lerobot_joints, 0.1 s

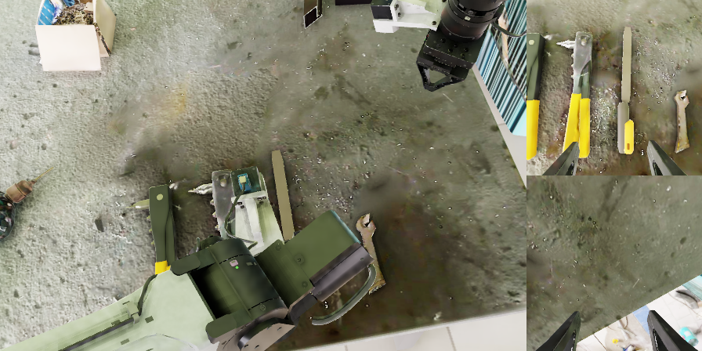R joints 6 125 114 -73 -7 -49, 444 -240 121, 9 14 -99, 82 -57 0, 63. L joints -66 93 65 -47 -31 -64, 216 39 125, 56 0 -83, 2 -100 1, 64. Camera 3 -3 718, 48 5 -88, -15 -98 -14
{"right_j1.pos": 6.3, "right_j2.pos": 125.1, "right_j3.pos": 113.7, "right_j4.pos": -72.8, "right_j5.pos": -7.1, "right_j6.pos": -49.2, "right_grip.pos": 67, "left_j1.pos": -66.1, "left_j2.pos": 92.7, "left_j3.pos": 64.9, "left_j4.pos": -47.1, "left_j5.pos": -31.1, "left_j6.pos": -63.5, "left_grip.pos": 68}

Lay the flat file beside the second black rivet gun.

{"right_j1.pos": 6.3, "right_j2.pos": 125.1, "right_j3.pos": 113.7, "right_j4.pos": -72.8, "right_j5.pos": -7.1, "right_j6.pos": -49.2, "right_grip.pos": 67, "left_j1.pos": -65.9, "left_j2.pos": 92.6, "left_j3.pos": 65.0, "left_j4.pos": -47.6, "left_j5.pos": -31.4, "left_j6.pos": -63.1, "left_grip.pos": 68}
